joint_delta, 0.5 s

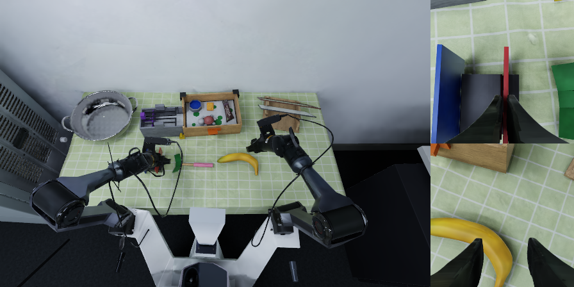R joints 14 67 -40 4 37 -10, 271 -215 153, 47 17 -87, 36 -93 1, 35. L joints -33 74 -26 30 22 -54, 239 195 69, 46 -5 -89, -11 -99 0, 4. Camera -142 -29 938, 46 -2 -89, 0 -100 2

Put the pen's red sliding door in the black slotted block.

R458476493487510531501 L499517515542477453496
